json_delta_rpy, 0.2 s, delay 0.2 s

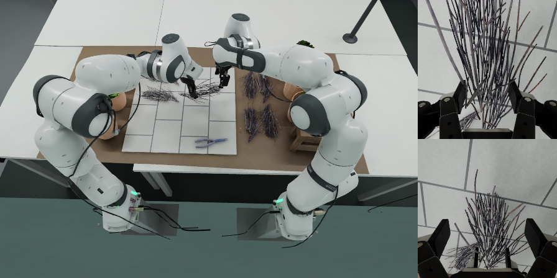R 533 -38 149, -5 20 -98, -97 -24 0, 87. L 495 79 105, 4 -21 -98, -98 -20 0, 58. Camera -239 -29 1036, 45 2 -89, 5 -100 0

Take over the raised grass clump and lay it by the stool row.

{"right": {"position": {"x": 0.2, "y": 0.0, "z": 0.3}}, "left": {"position": {"x": 2.0, "y": -4.9, "z": 0.5}, "rotation": {"roll": -0.1, "pitch": -0.2, "yaw": 0.4}, "grip": 0.21}}
